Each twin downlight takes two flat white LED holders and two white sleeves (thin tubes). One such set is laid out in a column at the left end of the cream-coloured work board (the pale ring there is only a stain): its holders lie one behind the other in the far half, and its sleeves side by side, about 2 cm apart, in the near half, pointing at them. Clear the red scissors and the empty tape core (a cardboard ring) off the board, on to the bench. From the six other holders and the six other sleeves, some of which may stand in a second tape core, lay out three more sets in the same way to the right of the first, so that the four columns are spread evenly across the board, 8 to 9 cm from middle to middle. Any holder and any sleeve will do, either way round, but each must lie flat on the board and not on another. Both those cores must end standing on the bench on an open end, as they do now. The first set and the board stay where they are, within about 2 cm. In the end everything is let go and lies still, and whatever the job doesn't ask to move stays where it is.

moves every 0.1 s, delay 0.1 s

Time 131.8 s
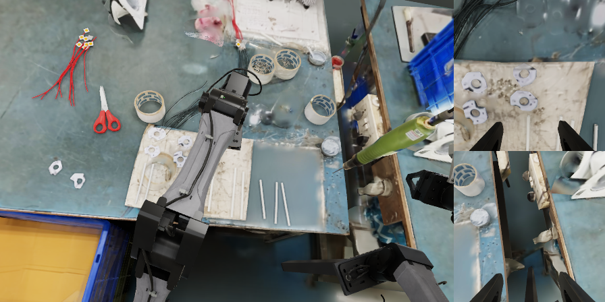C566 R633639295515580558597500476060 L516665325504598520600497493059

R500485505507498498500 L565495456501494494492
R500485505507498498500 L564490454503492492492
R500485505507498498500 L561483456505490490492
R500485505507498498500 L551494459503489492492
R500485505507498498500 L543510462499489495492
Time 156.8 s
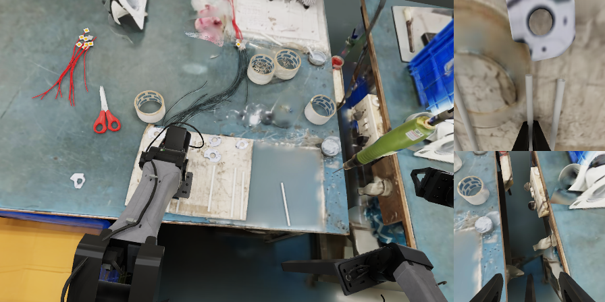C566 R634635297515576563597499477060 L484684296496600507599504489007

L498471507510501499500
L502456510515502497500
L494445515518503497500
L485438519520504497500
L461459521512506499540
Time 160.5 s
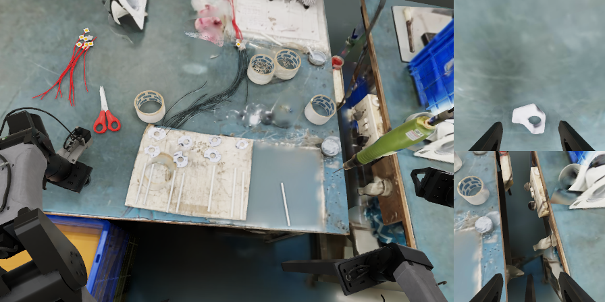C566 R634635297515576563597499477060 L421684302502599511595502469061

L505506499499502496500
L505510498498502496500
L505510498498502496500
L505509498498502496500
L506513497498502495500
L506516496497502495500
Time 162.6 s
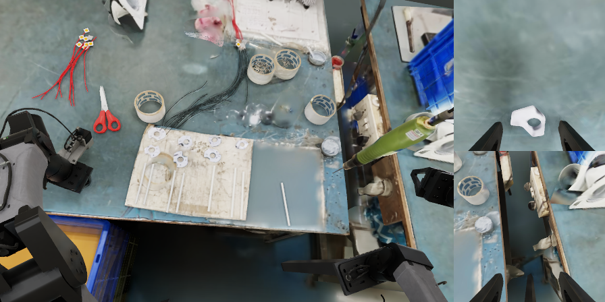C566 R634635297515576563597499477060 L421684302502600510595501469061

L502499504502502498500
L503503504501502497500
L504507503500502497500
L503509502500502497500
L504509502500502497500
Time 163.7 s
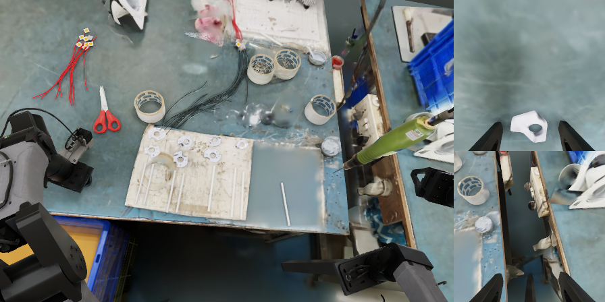C566 R634635297515576563597499477060 L421686302503600508595500469061

L507519496497502495500
L507518496497502495500
L507518496497502495500
L507518496497502495500
L507518496497502495500
L507518496497502495495
L507518496497502495495
L507519495497502495492
L507518495497502495492
L507519495497502495492
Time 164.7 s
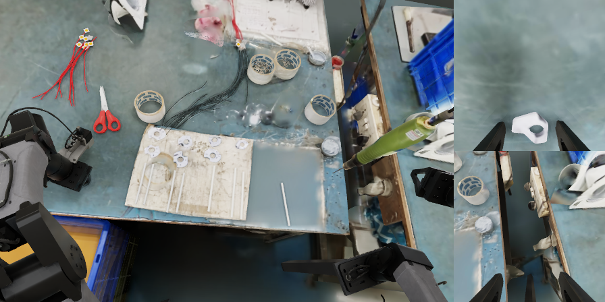C566 R634635297515576563597499477060 L421686303503600509595500469052

L508519494497502495492
L508519494497502495492
L508519494497502496492
L508519493496502496492
L507519492496501496492
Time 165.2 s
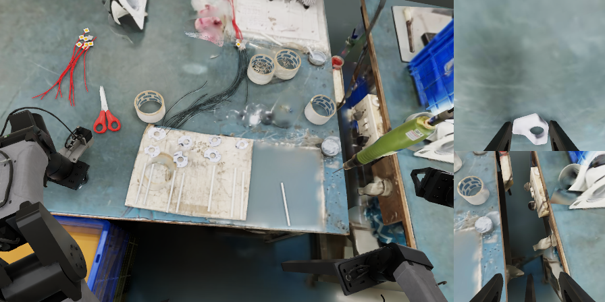C566 R634635297515576563597499477060 L421686303503600509595500469040

L507519491496501495492
L507519491496501496492
L507519492496501496495
L508519492496502496495
L503480499505501501506
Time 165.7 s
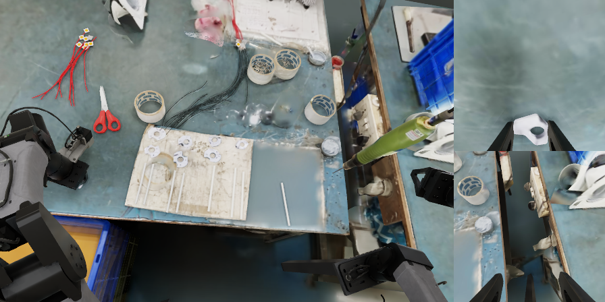C566 R634635297515576563597499477060 L421686303503600509595500469037

L498440507514501506500
L504428513517502507500
L510418522519503508500
L530443532513505504500
L550474541505507499500
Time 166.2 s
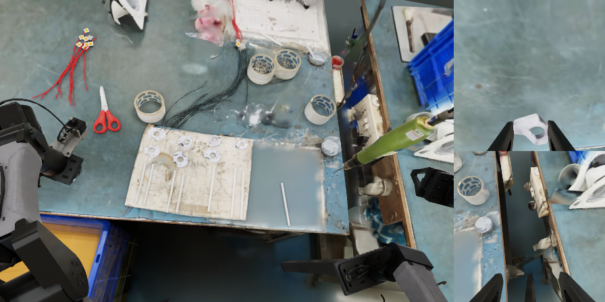C566 R634635297515576563597499477060 L421671308497597522594510468037

L570497544499508496500
L580512540494508494500
L585512531493506494500
L585503526494505495500
L585492521497504496500
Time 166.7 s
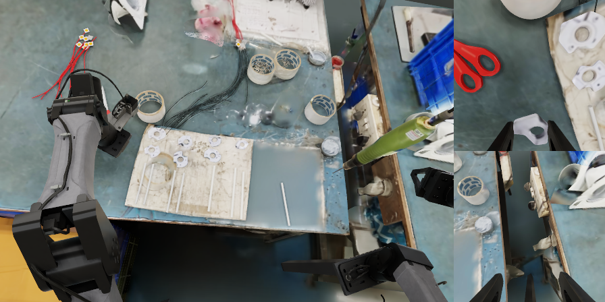C566 R634635297515576563597499477060 L453675326504598520588506453037

L585489518498504496500
L586492510497504496500
L587495504495504497500
L588497495495504497500
L588496491495504498500
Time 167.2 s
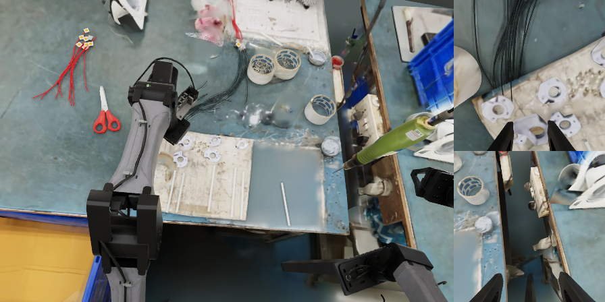C566 R634635297515576563597499477060 L490673335510598519582503443037

L587495483495504498500
L585494481496503498500
L573505475494502499500
L563515473492502501500
L542522475491500502500
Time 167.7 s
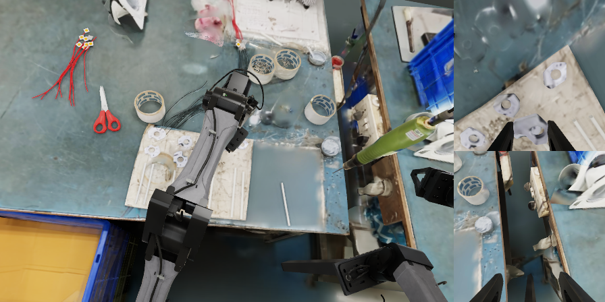C566 R634635297515576563597499477060 L523674330514598516576500435037

L527524479491499503500
L509518484492498503500
L502511491494498502500
L497507494496498502500
L496507495496498502500
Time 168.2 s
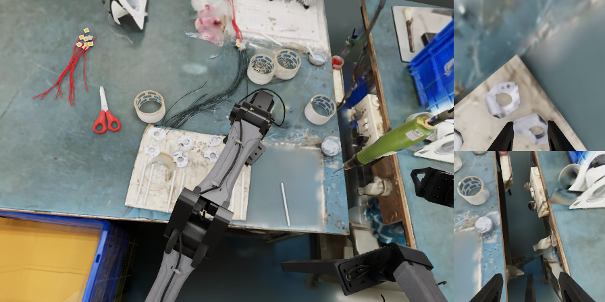C566 R634635297515576563597499477060 L533684323512599506575496434037

L496510493496498502500
L495514493495498503500
L495519491494499503500
L494523491493499503500
L494523491493499503500
L494523490493499503500
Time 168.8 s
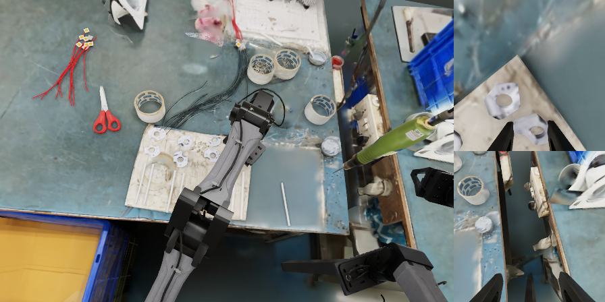C566 R634635297515576563597499477060 L533684324511599506575495434037

L494523490493499503500
L494523490493499503500
L494523490493499503500
L494523490493499503500
L494523490493499503500
L494523490493499503500
L496505494497499502514
L498487498500499500508
L498460502506499498500
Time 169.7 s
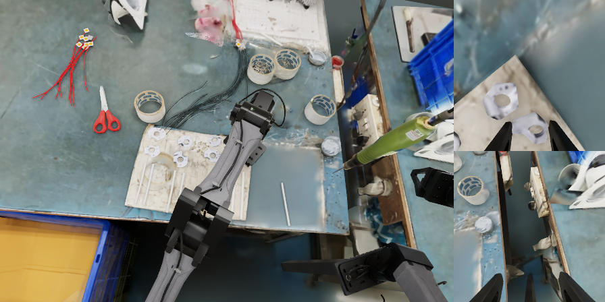C566 R634635297515576563597499477060 L534684323512599506575495434047

L498433506512498495500
L504423503514495494500
L510416499515492493500
L525432488512483494495
L538456476507476495495
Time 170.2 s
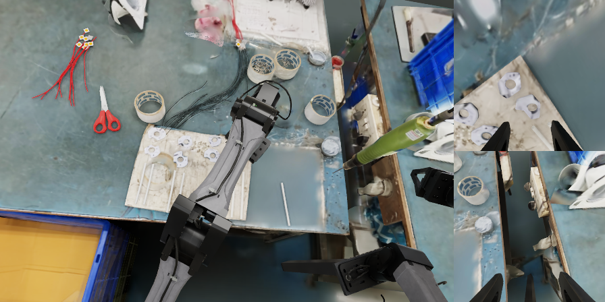C566 R634635297515576563597499477060 L535671323515598514578497438044

L552476462503470494492
L558482456502464493492
L554481455504459492492
L550477459507456490495
L538487464507458492500
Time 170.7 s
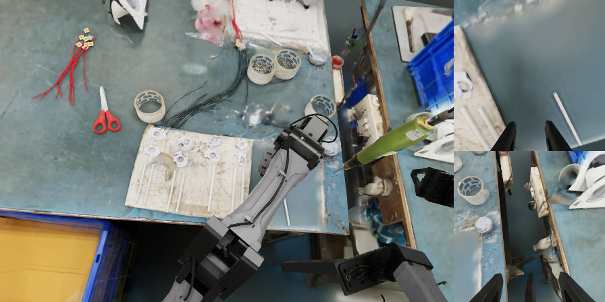C566 R634635297515576563597499477060 L555672304509599514594496466032

L531499469506460494500
L520508479505468497500
L512511486504474499500
L504512496503482500500
L498517501502488502500
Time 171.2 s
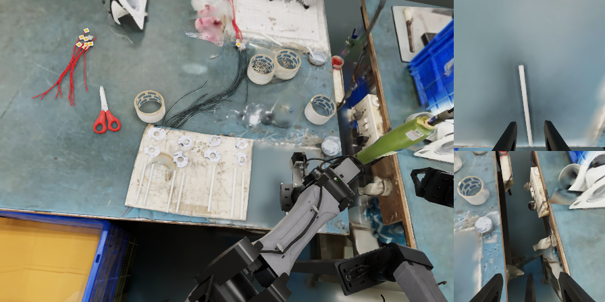C566 R634635297515576563597499477060 L566678290504598517600496502031

L495520502501493504500
L494521500500496505500
L494518500500498505500
L494515500500499504500
L494514500500499504500
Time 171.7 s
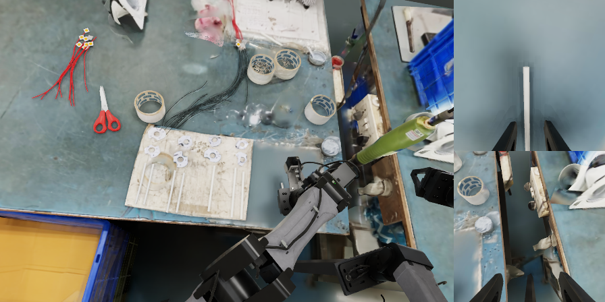C566 R634635297515576563597499477060 L565685289500599516600499509031

L494515499500499504500
L493516499499499505500
L492521498499499506500
L492520498499499505500
L493520498499499505500
L493520498499499505500
L492520498499499505500
L492520498499499505500
L492520498499499505500
L493520498499499505500
L492520498499499505500
L492520498499499505475
L492520498499499505475
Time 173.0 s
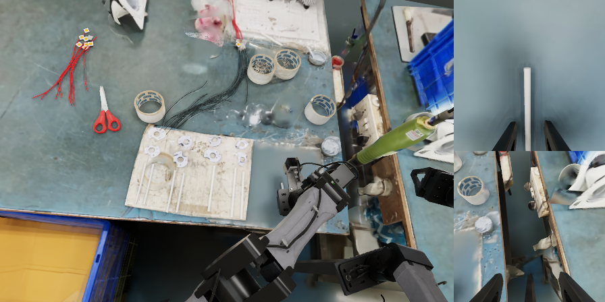C566 R634635297515576563597499477060 L565686289499599516600500509017

L493519497498499505489
L493518497498499505500
L492518496498499505500
L493518497498499505500
L499474502505499497500
L506430508512499489500
L498419512513500487500
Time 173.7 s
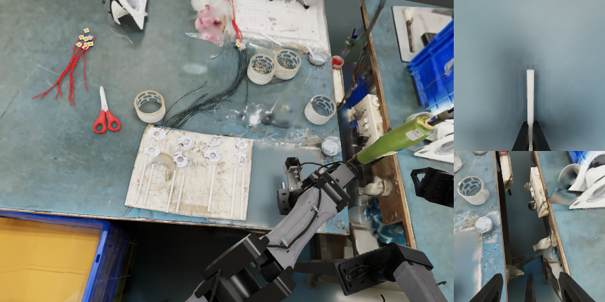C566 R634635297515576563597499477060 L565686289499599516600499509005

L491410518515501486500
L467430524512503491500
L445459531508506496500
L421483533505508501500
L412491531505511502500
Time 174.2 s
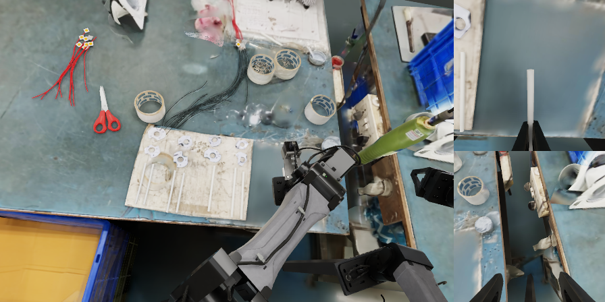C566 R634635297515576563597499477060 L555668295507597525599491508005

L413485522507514500500
L418476517511517497500
L430482510510518497500
L439493505508517498500
L459506501504515499500
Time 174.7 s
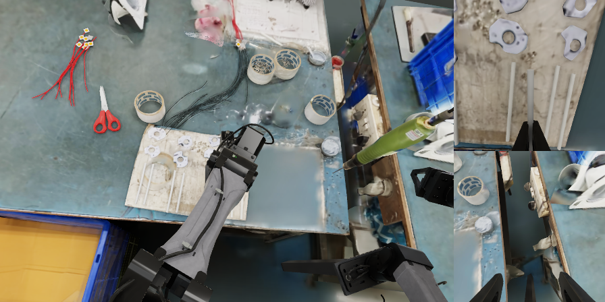C566 R634635297515576563597499477060 L516672300502597522600498501005

L472514497501513499500
L488511498501511498500
L497510500500508498500
L502508502500506498500
L502509501499504498500
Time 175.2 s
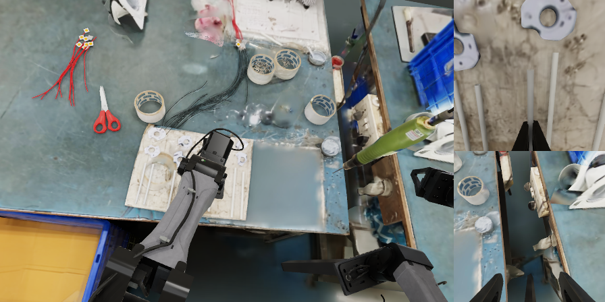C566 R634635297515576563597499477060 L505680298502598518600500490005

L501511499498503499500
L500510499498502499500
L500510498497502499500
L500510498497502499500
L500510497497502499500
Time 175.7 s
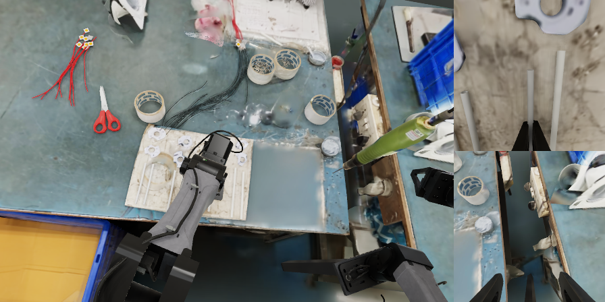C566 R634635297515576563597499477060 L505684297501599515599501489005

L499514496496501499500
L499514496496501499500
L499514496496501499500
L500514496496502499500
L499514496496501499500
L499513496496501499500
L499513496496501499500
L500513496496501499500
L499514496496501499500
L501499500500501498508
L502485504504502496508
L504463508511502494506
L508442512517502492500
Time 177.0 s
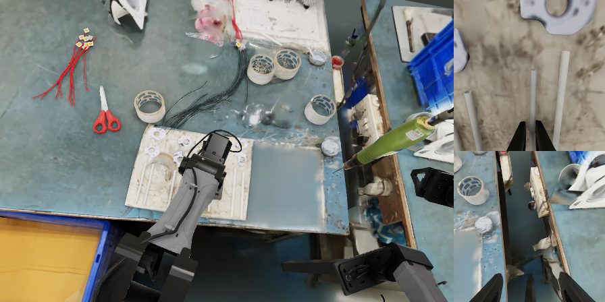C566 R634635297515576563597499477060 L504684297500599515599501490012

L500427514521501490500
L492420516524499490500
L470438513521495493540
L450458511517492496540
L433471506515489498529
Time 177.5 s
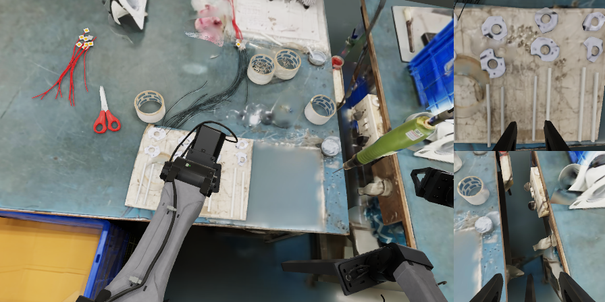C566 R634635297515576563597499477060 L500665302506594535600496494041

L426472505516488499509
L425466501519488500505
L427460500521488502500
L429460494522488504500
L429461489522488506500
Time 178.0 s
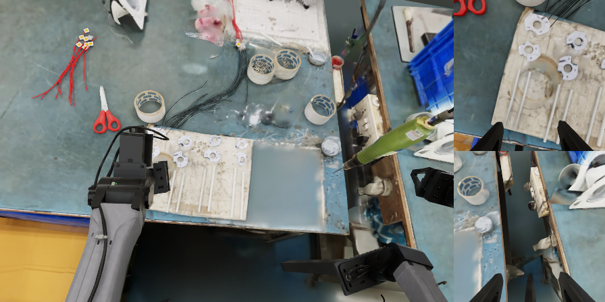C566 R634635297515576563597499477060 L468660299495589545599497517059

L437465485521490507500
L445465486520491508500
L462477492514495506500
L473488497510498505500
L486491502508501503500
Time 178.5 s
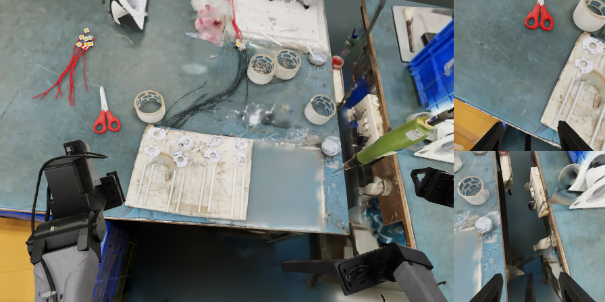C566 R634635297515576563597499477060 L444656291480582553594500535060

L494490504507502502500
L499486507507503502500
L499485507508503502500
L499485507508503502500
L499485507508503502500
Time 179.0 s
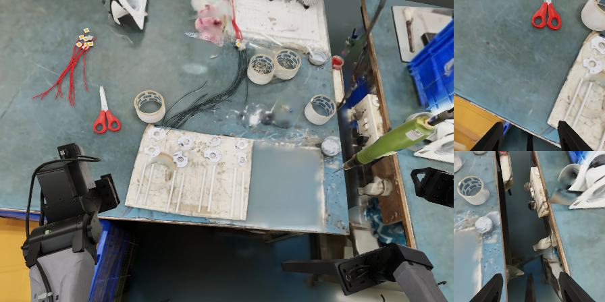C566 R634635297515576563597499477060 L442657290479582553593501536060

L499486506507503502500
L499486506507502502500
L499486506507502502500
L499486506507502502500
L499486506507502502500
L499486506507502502500
L499486506507502502500
L499487505507502501500
L500489503505502501500
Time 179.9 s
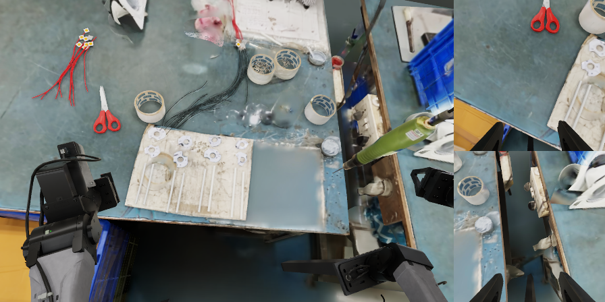C566 R634635297515576563597499477060 L442656291479581555594501534060

L500491502504501501500
L500493501
L500494500
L500494500
L500494500
L500494500
L500494500
L500494500
L500495500
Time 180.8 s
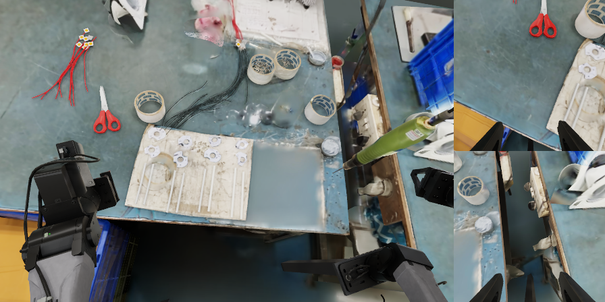C566 R634635297515576563597499477060 L442654292479579558594500534060

L500497500
hold
hold
hold
hold
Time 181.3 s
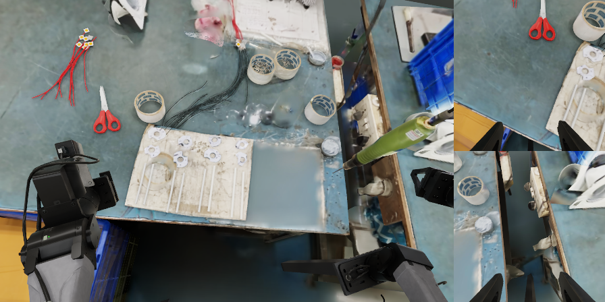C566 R634635297515576563597499477060 L442653292479578559594500533060

hold
hold
hold
hold
hold
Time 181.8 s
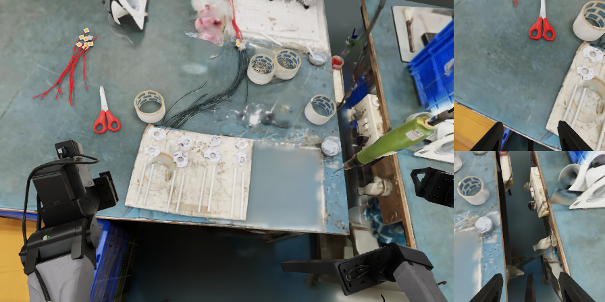C566 R634635297515576563597499477060 L442653292479578559594500533060

hold
hold
hold
hold
hold
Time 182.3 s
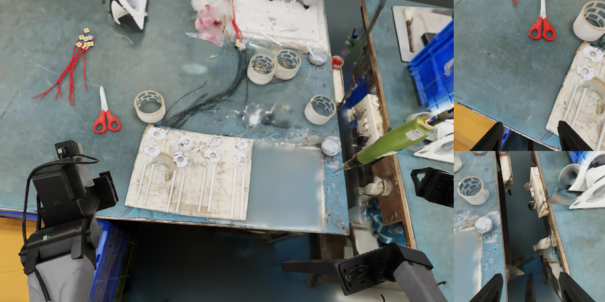C566 R634635297515576563597499477060 L442653292479578559594500533060

done
